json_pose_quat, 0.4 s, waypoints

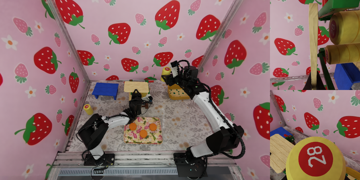R 449 -154 374, 80 50 -32, 53 -85 2, 56. L 407 54 251, 100 2 -6, -6 7 -100, 6. Camera -116 63 893, 64 0 -77, -1 -100 0
{"right": {"position": [0.449, -0.154, 0.374], "rotation": [0.155, -0.780, -0.229, -0.562], "gripper": 0.056}, "left": {"position": [0.407, 0.054, 0.251], "rotation": [0.505, -0.501, 0.527, -0.465], "gripper": 0.006}}

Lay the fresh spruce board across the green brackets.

{"right": {"rotation": [0.154, -0.780, -0.230, -0.561], "gripper": 0.045}, "left": {"position": [0.407, 0.035, 0.259], "rotation": [0.511, -0.507, 0.493, -0.488], "gripper": 0.000}}
